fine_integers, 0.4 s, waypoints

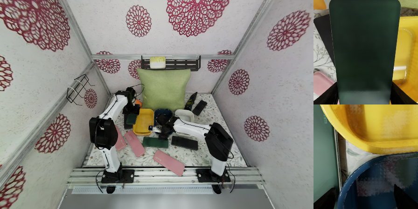R 279 21 45, 20 23 -95, 98 -8 19, 86. L 398 244 131, 13 -2 -99, -8 -100 1, 70. Camera -56 58 793, 64 -1 -77, -1 -100 0
27880,2083,4459,-22345,-21057,-4810,8620,39829,24406,13108,31224,-1218,2017,6970

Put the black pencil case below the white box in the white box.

26670,1258,5798,-22518,-21062,-3899,8620,37074,17313,12971,31159,-384,3085,2902
